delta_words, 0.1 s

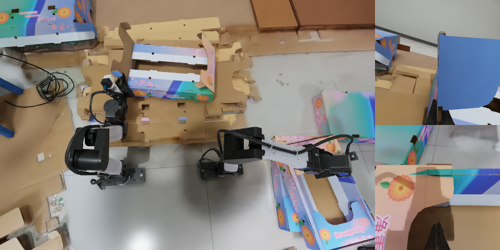R 576 833 166, 69 70 18, 22 4 -97, 0. L -261 789 529, 1 -14 99, 95 -30 -6, 3. Camera 1017, 3 93 36, 100 -3 0

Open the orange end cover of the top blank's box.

R right 9 down 10 away 1 tipnear 1 cw 1 L right 0 tipaway 0 close 3
